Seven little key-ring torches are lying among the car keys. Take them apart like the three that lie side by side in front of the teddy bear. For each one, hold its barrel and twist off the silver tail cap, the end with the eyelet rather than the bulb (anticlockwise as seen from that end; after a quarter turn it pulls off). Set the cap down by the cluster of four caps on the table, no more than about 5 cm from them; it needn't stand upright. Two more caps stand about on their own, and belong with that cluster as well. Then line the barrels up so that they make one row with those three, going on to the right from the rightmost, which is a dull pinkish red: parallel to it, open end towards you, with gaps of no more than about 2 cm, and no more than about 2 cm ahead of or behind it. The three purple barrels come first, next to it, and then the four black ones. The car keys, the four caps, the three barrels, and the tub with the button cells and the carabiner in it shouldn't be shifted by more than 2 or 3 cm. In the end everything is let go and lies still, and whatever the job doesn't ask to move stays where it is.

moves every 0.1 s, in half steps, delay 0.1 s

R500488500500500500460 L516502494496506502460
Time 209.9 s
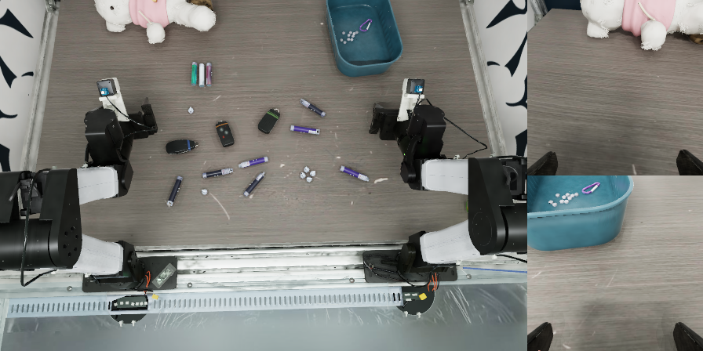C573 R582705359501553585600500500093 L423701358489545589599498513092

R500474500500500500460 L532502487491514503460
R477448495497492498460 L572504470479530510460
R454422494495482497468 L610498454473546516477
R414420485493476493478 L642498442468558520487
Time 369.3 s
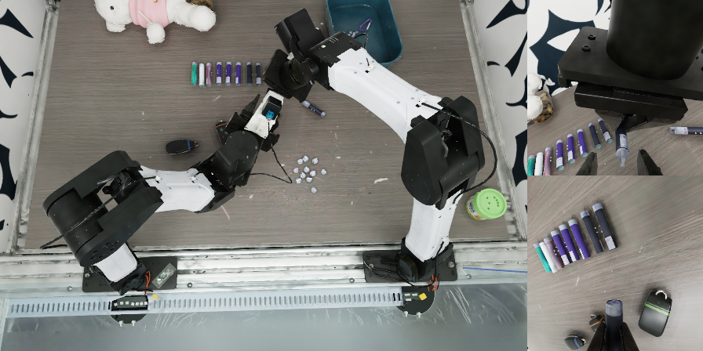C573 R507691363460587528581548466012 L503682351531518593588532465033

L499538509493498515500
L497542515491498513500
L499546516491498513500
L497542512492498512500
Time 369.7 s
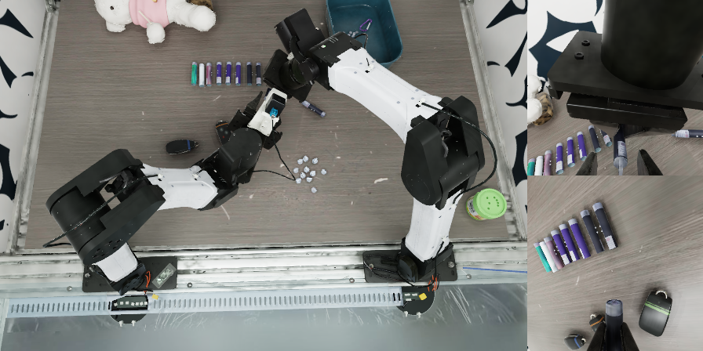C573 R507691363460587528581548466012 L505682352531518594588533465033

L493540507492498512500
L491540503492498512500
L492538502494498510500
L492536502492498509500
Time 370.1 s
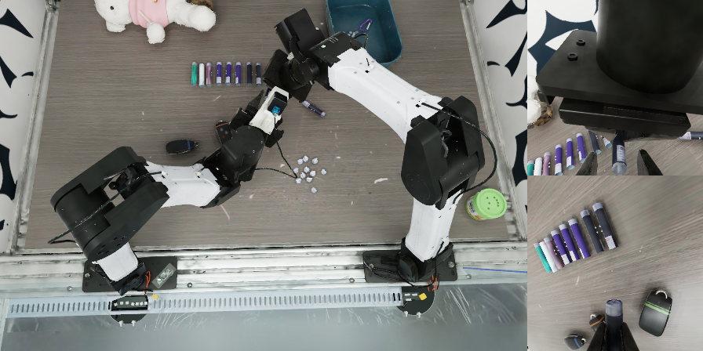C573 R507691363460587528581548466012 L505683353530518594587534465033

L492536502492498509500
L492536502492500509500
L492536502492500509500
L492536502492498509500
L492536502494498510500
L492536502494498510500
L492536502492498509500
L493534500492500509500
L493534500492500509500
L492534502492500509500
L492534502494498510500
L492534502494498510500
L492534502492498509500
L492534502493498507500
L493534500492500509500
L493534500492500509500
L493534500492498509500
L492534502494498510500
L492534502495498508500
L493534500493500507500
L493534500493500507500
L491534499493498507500
L490534501495498508500
L490534501495498508500
L491534499493500507500
L491534499493500507500
L491534499493498507500
L490534501495498508500
L490534501495498508500
L491534499493498507500
L491534499493498507500
L493534500493500507500
L493534500493500507500
L491534499493500507500
L490534501495498508500
L490534501495498508500
L490534501495498508500
L491534499493498507500
L491534499493498507500
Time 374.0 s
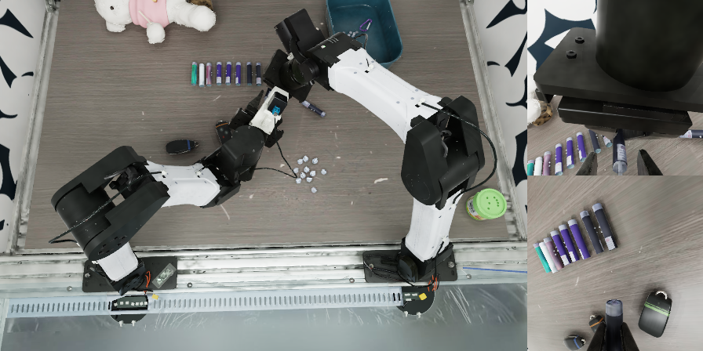C573 R507691363460587528581548466012 L505684354530519594587534465033

L491530499493500507500
L493528500496500507500
L491528499495500508500
L491528499496498507500
L491526499494498506500
L491526499494498506500
L491526499494500506500
L493526500494500506500
L491530499494500506500
L487532499496498507500
L487532499494498506500
L488532500494498506500
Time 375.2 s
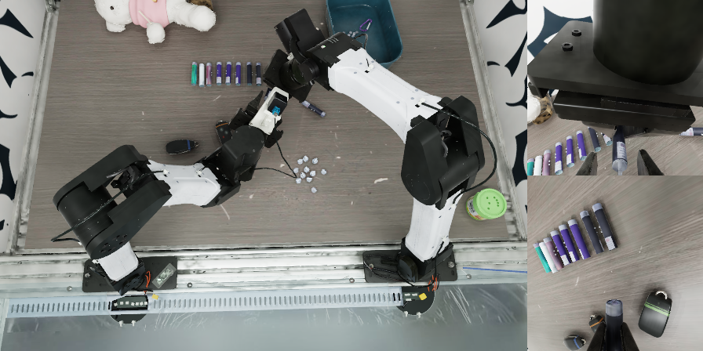C573 R507691363460587528581548466012 L505685354530520594587535465033

L489530498494500506500
L489530498494500506500
L489530498496500507500
L489530498496500507500
L491530496494500506500
L489530495494500506500
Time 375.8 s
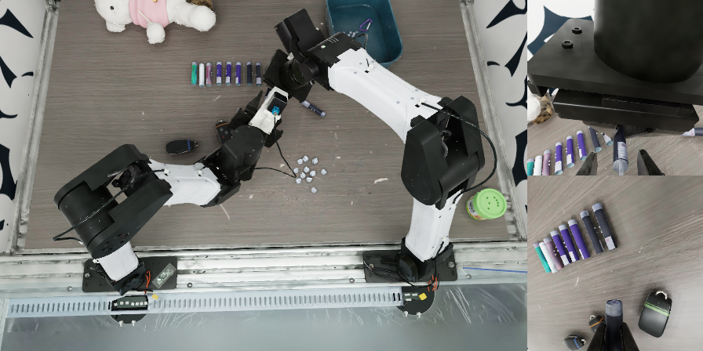C573 R507691363460587528581548466012 L504685354529519594587535465033

L489530495494500506500
L489530495494500506500
L491528496494498506500
L491528496494498506500
L491526496496498507500
L492524497497500505500
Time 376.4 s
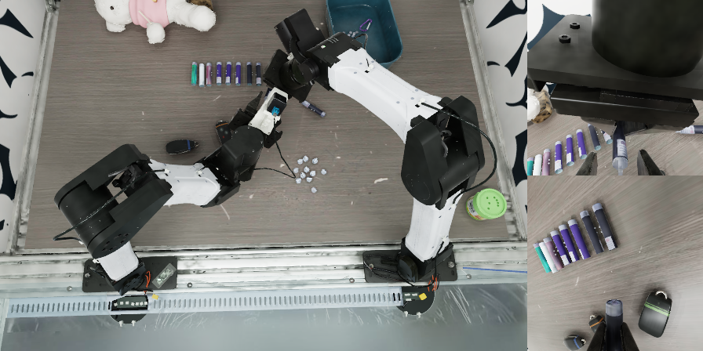C573 R507691363460587528581548466012 L504685354529520593587535465033

L492524497495500504500
L492522497495500504500
L492520497
L492520497
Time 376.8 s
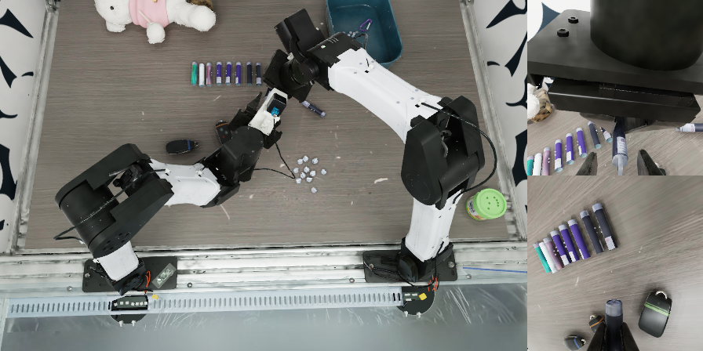C573 R507691363460587528581548466012 L504686354529520593587535465033

L492520497
L492520497
L492520497
L494516498
L498512499
L500508500
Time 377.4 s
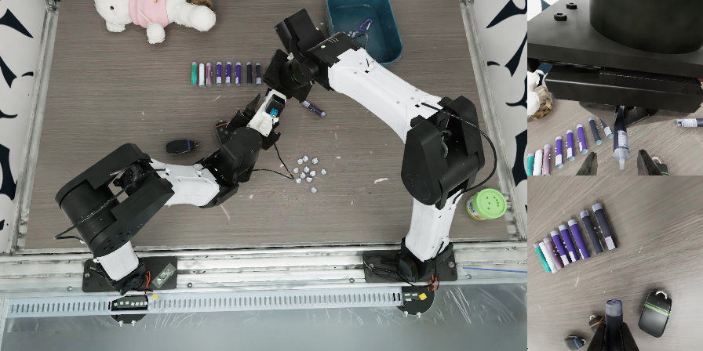C573 R507691363460587528581548466012 L503688354529522593586536465033

L500506500
L500506500
L500504500
L500506500
L500504500499500502467
L501502498501500503467
L500502500501500503487
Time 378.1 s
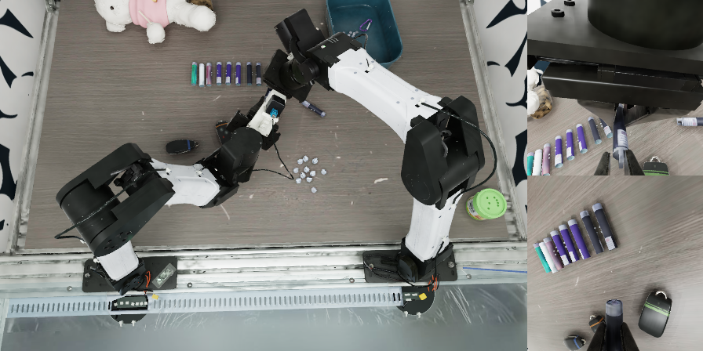C573 R507691363460587528581548465012 L503688354529522593586536464008

hold
L498500499493494481500
L498502499487490458500
L498502499474482419499
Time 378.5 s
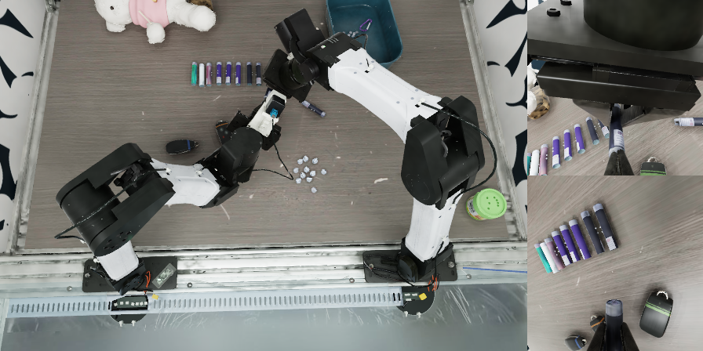C573 R507691364460587528580548465012 L504688353530522593587533464002

L500502500464476389499
L501500498456470365499
L501500498451468350499
L501500498448466341499
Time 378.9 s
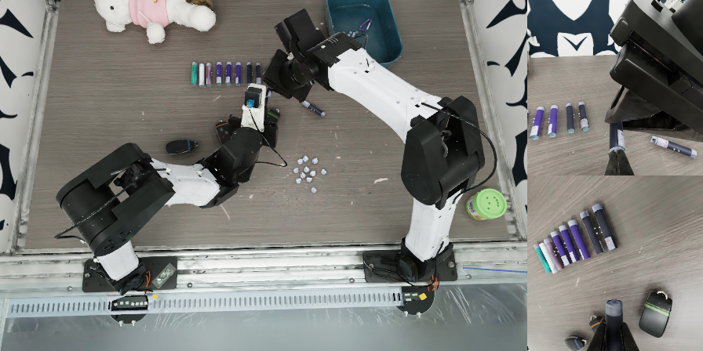C573 R507691363460587528581548465012 L504688353530522593595481474002

L504498498448464336499
L503498495450466342499
L503496492451468350499
L497494482465476387499
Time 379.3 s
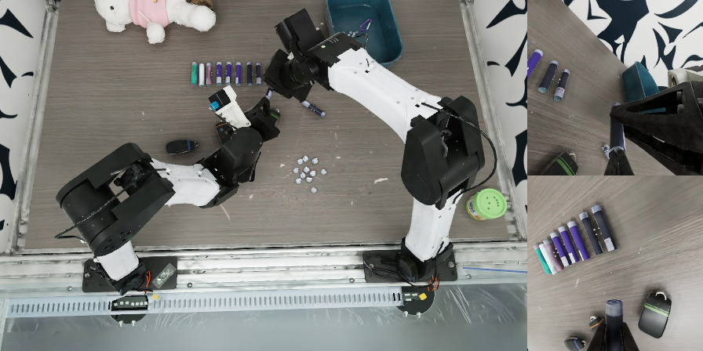C573 R507691364461587529581548465012 L505688353529522593557418502002

L492490471476482423499
L486486455486488455499
L481480445492492476499
R501500524509496494490 L484480447494498498499
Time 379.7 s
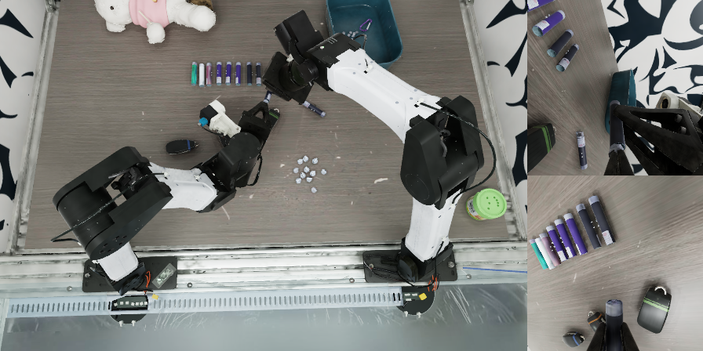C573 R506692361459588524581547465012 L503688350529523593521404517002

R510504551516496486490 L491478454496506514499
R506512587521482475490 L509492442492520550499
R498514610523470467490 L524512422486534584499
R499526620525460457490 L554540390484552613499
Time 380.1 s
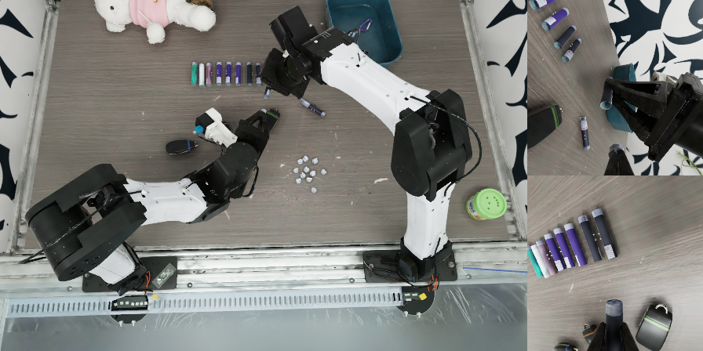C573 R505694369464589527586543472012 L503686342532528591529406518002

R508540610522454447490 L576558375484560628499
R516548567515458450490 L583582368486568636499
R521548530509464456490 L573602371490570641499
R526530500503476469490 L545616396495570642499
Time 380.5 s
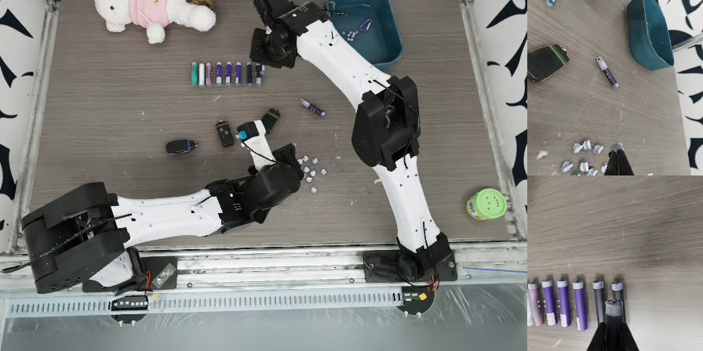C573 R503701387475591532596528495012 L521690322540551576575434504002

R516506501502486482490 L522610417498572637499
R508492503504494491490 L493580448499560609499
R502490504 L480552468498548584499
R503494502 L473526483499530554499
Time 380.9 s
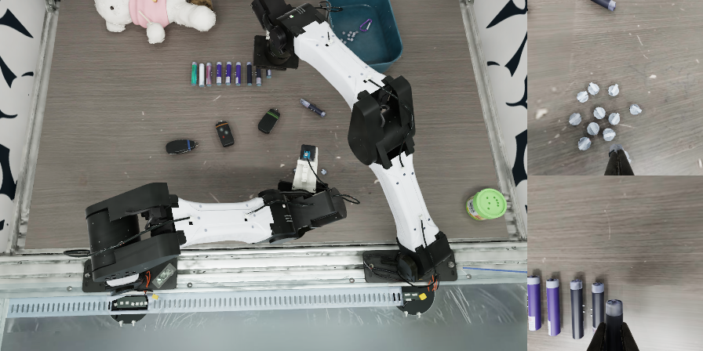C573 R505704387481593531598518503012 L528705310528573562596485475002

R502494504 L480512487499518535499
R501494503 L485504490500510522499
R501494503 L490500494502506516499
R500494504 L493498496502504511499
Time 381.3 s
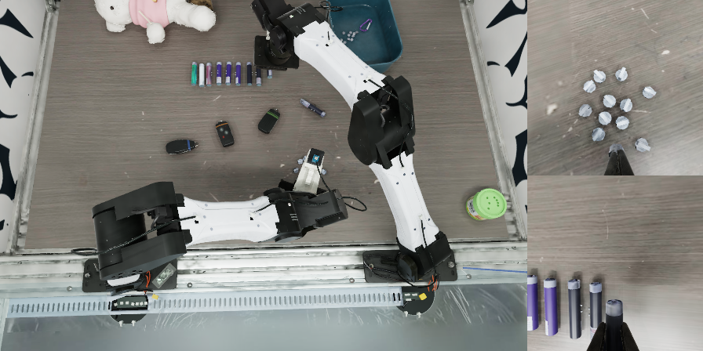C573 R506704387482593531598517504012 L526708309522577559594499467002

R500494504 L495498497502504508499
R500494504 L497496498502504508499
R500494504 L496496495502502508499
R502496504 L496496495502502508499
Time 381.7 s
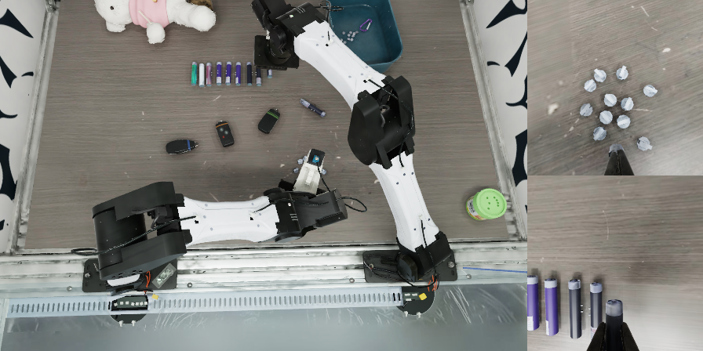C573 R506703387482593531598517504012 L525708309521578559594500466002

R501496503 L497496498502502508499
R501496503 L497496498500502507499
R501496503 L497496498501502506499
R502496504 L498496496501502506499
R501496503 L497496498503502507499
R501496503 L497496498503502507499
R499496502 L497496498503502507499
R499496502 L497496498503502507499
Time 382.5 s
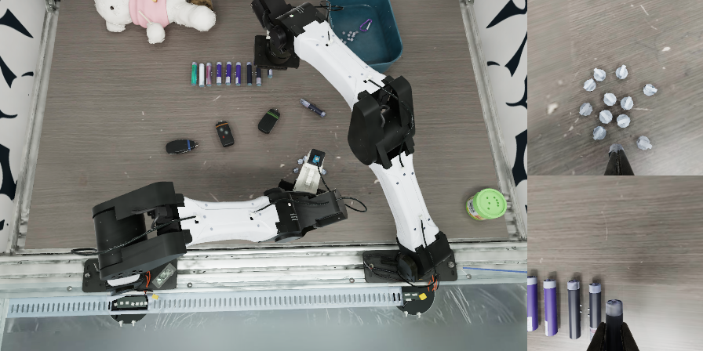C573 R506703387483593531598517504012 L525708309521578559594500466002

R499496502 L497496498503502507499
R501496503 L496496500501500506499
R500496504 L494496501
R499498502 L496498502
hold
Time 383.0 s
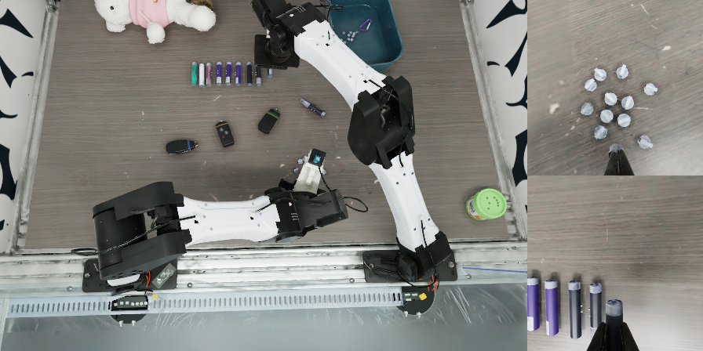C573 R506703387483593532598517504012 L525708309521578559594501465002

hold
hold
R497512501 L501504498
R496522502 L502510497
R496536502 L501518498
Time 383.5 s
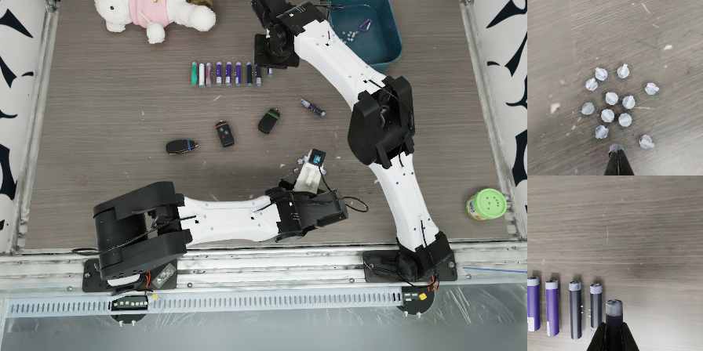C573 R506703387483593532599517504012 L525708309520579559594502465002

R498546503 L501524498
R499550502 L503524499
R499548502 L503524499
R497538505 L499524497
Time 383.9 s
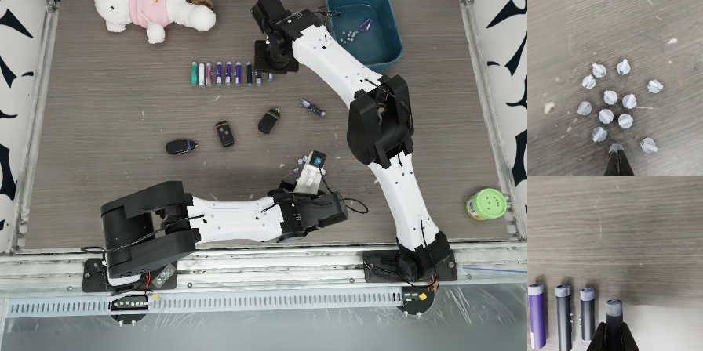C573 R506709387484594531599516503012 L525711309519579559594503465002

R496530507 L497524498
R496518507 L497518498
R497512505 L497512498
R499510502 L495512497
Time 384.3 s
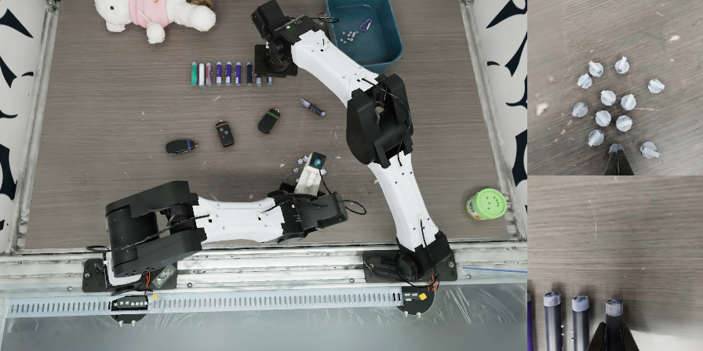C573 R506712387483593531599516503012 L526713309519578559594503465002

R499510502 L493512496
R500510500 L493512496
R500510500 L492512495
R500510500 L492512495
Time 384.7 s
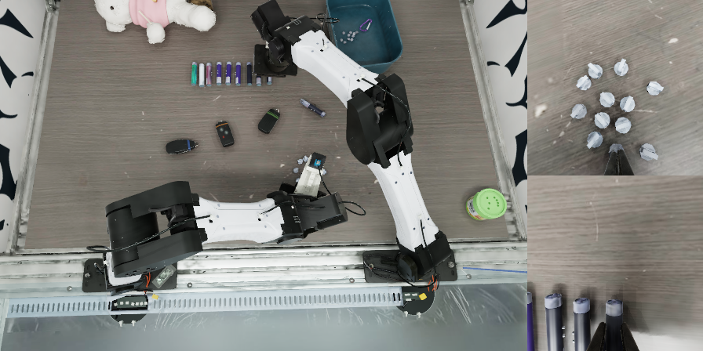C573 R506712388483593532599517503012 L526713309520577560594502466002

R500510500 L492512495
R500510500 L493512493
R498510499 L493512493
R498510499 L493512493
R501510498 L493512493
R501508498 L493512493
R501508498 L493512493
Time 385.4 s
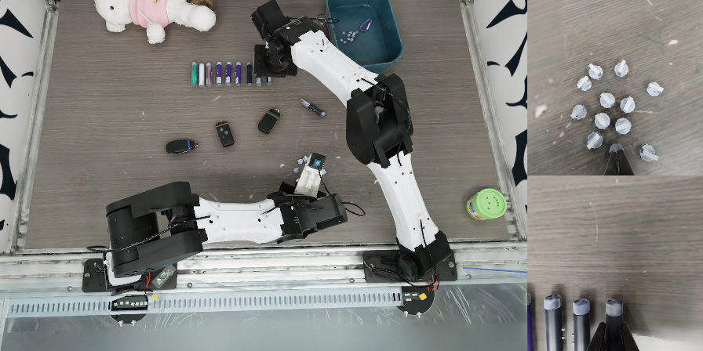C573 R506713388483593532599517503012 L526713310520577561594502466002

R500506500 L493512493
R500506500 L492512495
R500506500 L493512493497502505499
R500506500 L493510493497502505499
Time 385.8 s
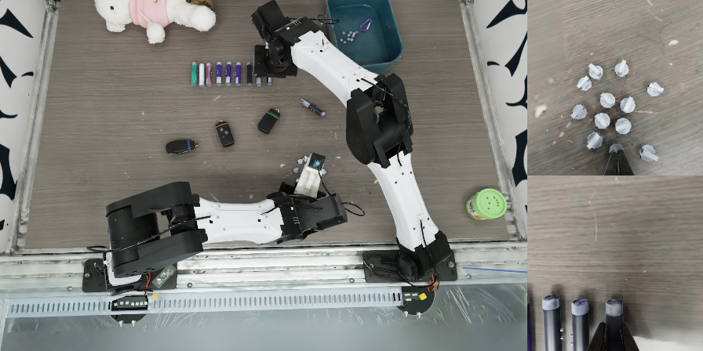C573 R506713388483593532599517503012 L526713310520576561594502466002

R500506500 L493510493497502505499
R500506500 L493510493497502505499
R501506498 L492510495497502505499
R501504498 L493510493497502505499
R501504498 L492510495497502505499
R502504497 L492510495497502505499
R502506497 L492510495497502505499
R501498498499500502514 L494502494496502502518
R501492498501500503509 L496494495497502501518
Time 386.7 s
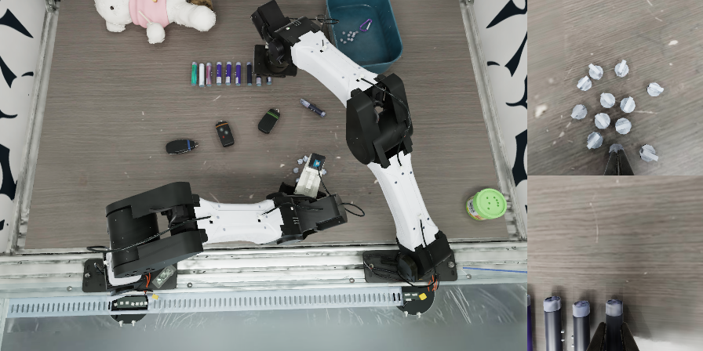C573 R506713388483593532598517504012 L526713310520576561594502466004

R496458502506500506506 L502472497499502494514
R494428501510500506500 L513444501501502487500
R493400503514500511500 L516424501501502479500
R492372505519500515500 L521404504505500474500
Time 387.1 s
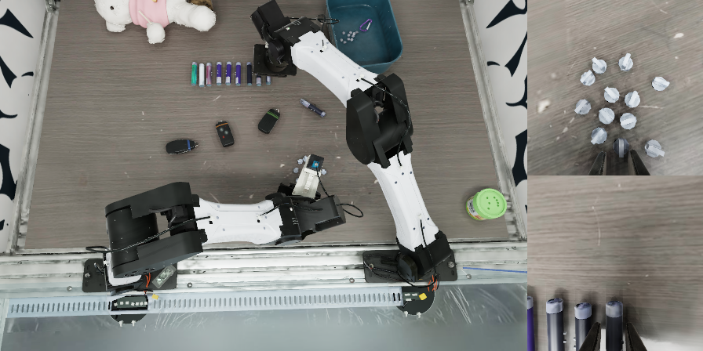C573 R505712388482593533598518504020 L525713309520577560594503466019

R494370506519500515500 L522402507506500473500
R494384506517500514500 L521412509506500475500
R496410502508506510500 L516420508505506482500
R498426499500512507500 L513420509501512487500
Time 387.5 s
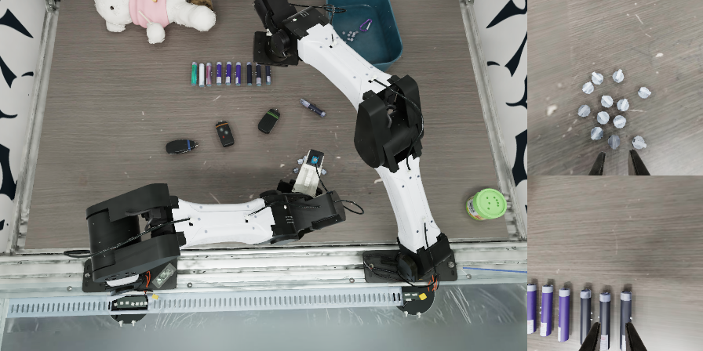C573 R505700389478589540598522505020 L526706309525576560594496465019

R517430480487544506500 L489404536502538489500
R538448463472574503500 L467390562506564490500
R580496420459602497500 L438388600520580487500
R611536383450618492500 L438388612536592481500
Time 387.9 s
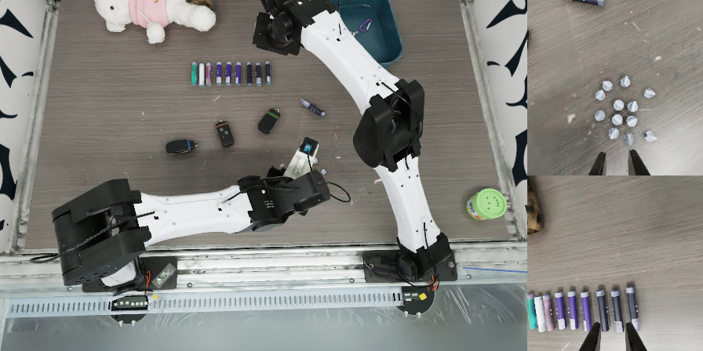C573 R507688390482589542595527484020 L519699314534578553587495452019

R631560359452624486500 L451396602553596480500
R630534367470626483500 L464396593568598479500
R609512397493626481500 L492398568569584478500
R593512417505624477500 L508396550566570478500
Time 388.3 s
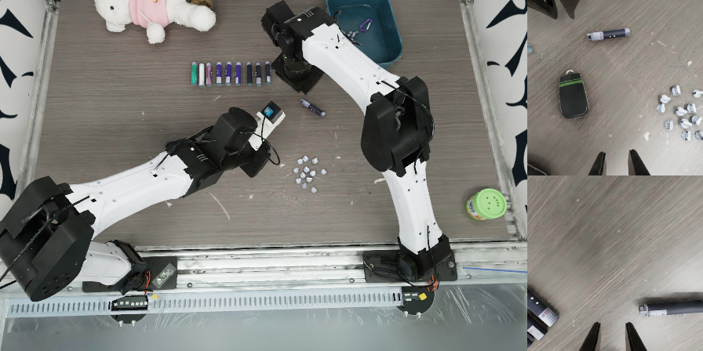C573 R525703370511598518571505429020 L503694332553571545566499425019

R564508448511600479500 L526404526553550480500
R542504465510578480500 L529410514541534481500
R520488480509548487500 L524420511532520483500
R514490483503528488500 L516428515527512484500
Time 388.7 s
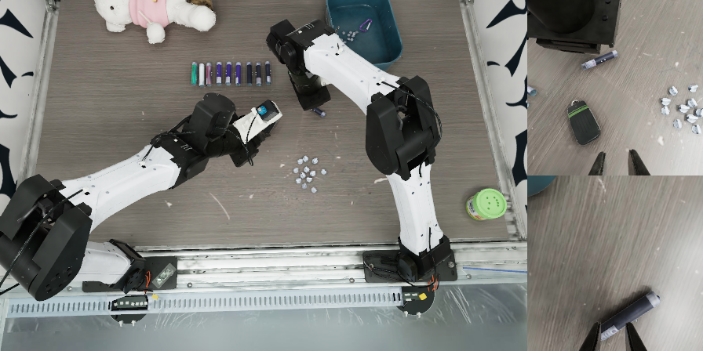C573 R534707363526596512531503405020 L504691335566563541547508412019

R510488485501514491500 L512430518524506485500
R510488485498508492500 L510432518522504484500
R509486487497504493500 L510432518520504484500
R509486487497502493500 L510432518520504484500
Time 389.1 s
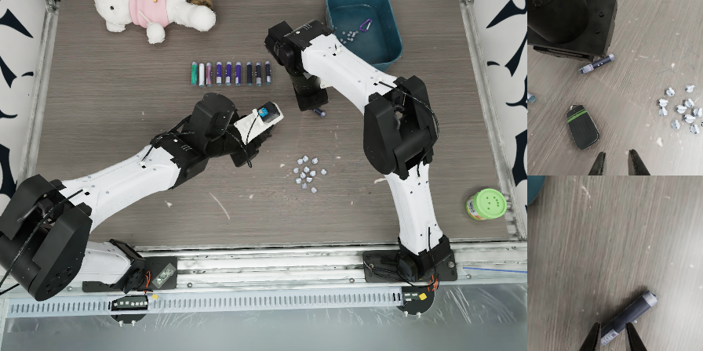C573 R534707362528595512523505403020 L504690334567562540545509411019

R509486487497500493500 L510432518520502484500
R509486487497500493500 L509432520520502484500
R509486487497500493500 L509432520521502485500
R509486487497500493500 L509432520521502485500
R509486487497500493500 L509432520520502484500
R509486487497500493500 L509432520520502484500
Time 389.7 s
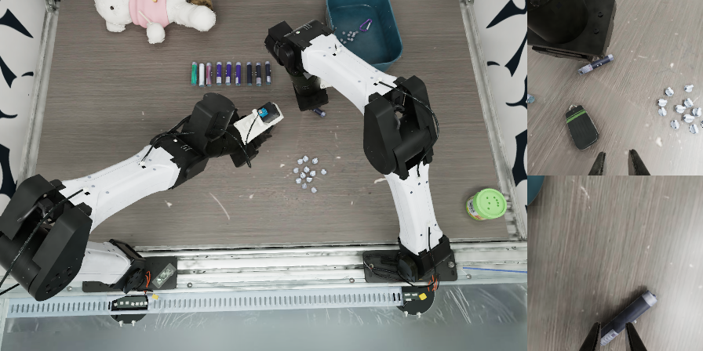C573 R534707362528595511522505403020 L504690334568562540544509411019

R506488487497500493500 L510432518520502484500
R504488491 L509432520520502484500
R500490496 L509432520520502484500
R501490498 L509432520520502484500
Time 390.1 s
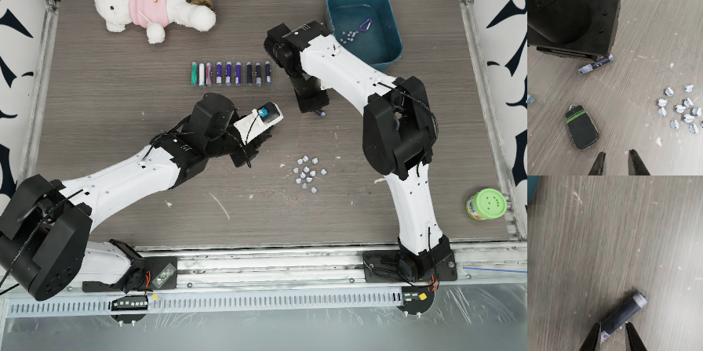C573 R535707361531595510523503403020 L504690334568562540544509411019

R500492500 L509432520520502484500
R500492500 L509432520521502485500
R499492502 L508438517519502486500
R499492502 L510448514516502489500
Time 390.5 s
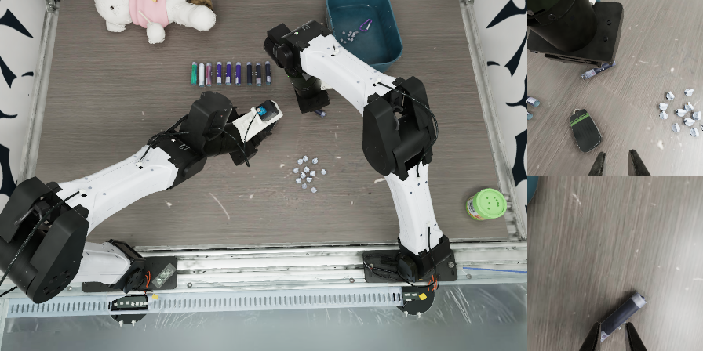C573 R535707361531594510522503403020 L504688335569560541544510411019

R499492502 L509452513514502490500
R500494500 L507452514514502490500
R500494500 L509452513514500490500
R500494500 L509452513514500490500
R500494500 L507454514514500490500
R498500499500500500533 L507452514514500490500
R499506497498500499533 L507454514514502490500
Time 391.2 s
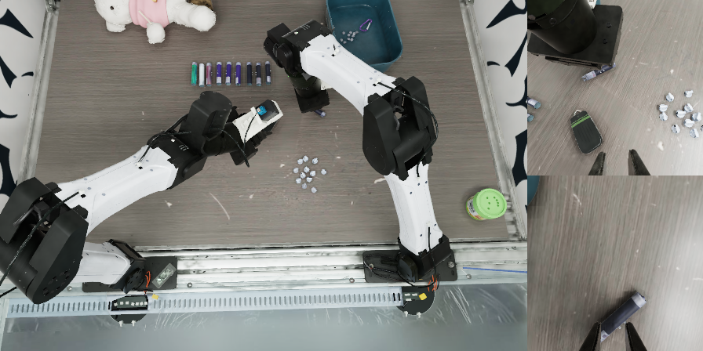C573 R535706361531594510522503403027 L504688335569559541544511411019

R499510497498500499517 L507454514514502490500
R499512497 L507454514514500490500
R499518494497498498500 L507454514514500490500
R499524494495498497500 L507454514514500490500
R500526493495498497500 L507454514514500490500
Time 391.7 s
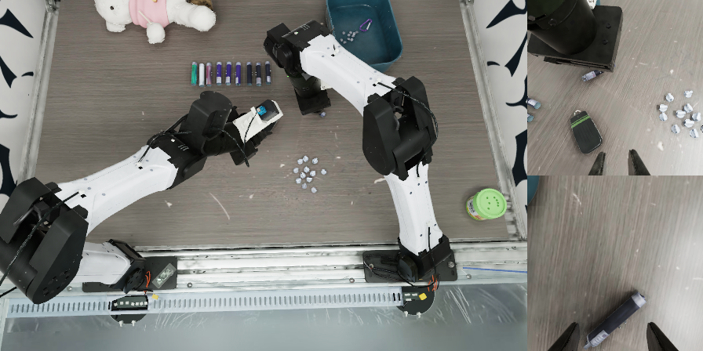C573 R535707361531594510522503403052 L504688335569559541544510411019

R500528493493498496500 L507454514514500490500
R502528494493498496500 L507454514514500490500
R502528494493498496500 L507458512513500491500
R502528494493498496500 L505468510509500494500
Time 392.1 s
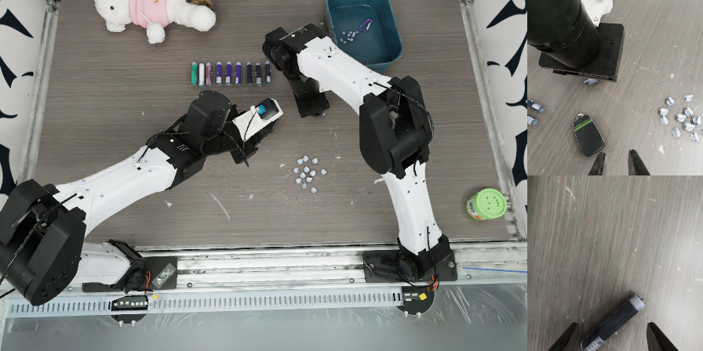C573 R535709360533594508523500403052 L505685336570557543544512411019

R502526494495498497500 L505480508507500497500
R502522494495498497500 L503486507
R503524495495498497500 L503486507
R504528493493498496500 L503488507
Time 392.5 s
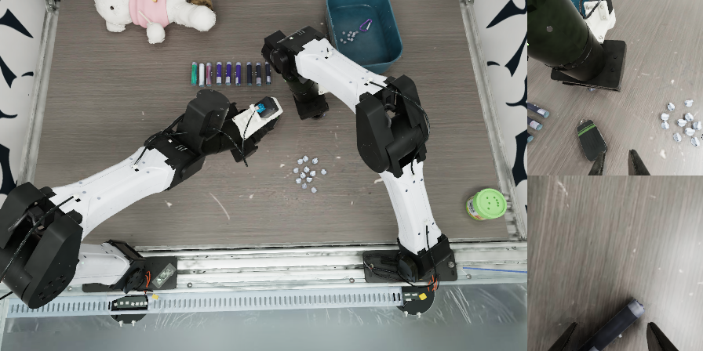C573 R535711359534594506523498403052 L505684336571555544544513411019

R504530493493498496500 L503486507
R504530493493500496500 L503488507
R505532492493500496500 L503486507
R505534492492500495500 L503488507
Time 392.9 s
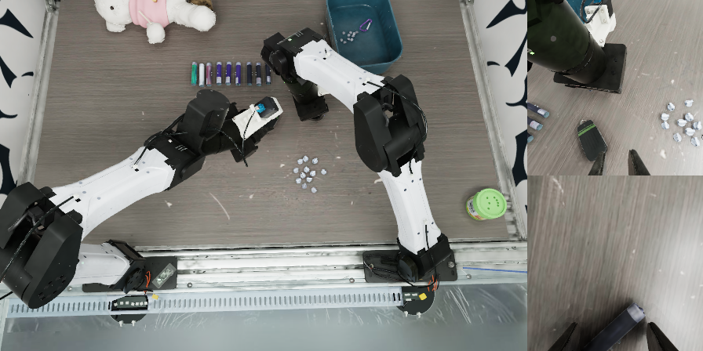C573 R536713359535593505523497403052 L505684336571555544544513411019

R500500500500500500500 L503488507
L503488507
L503488507
L503488507
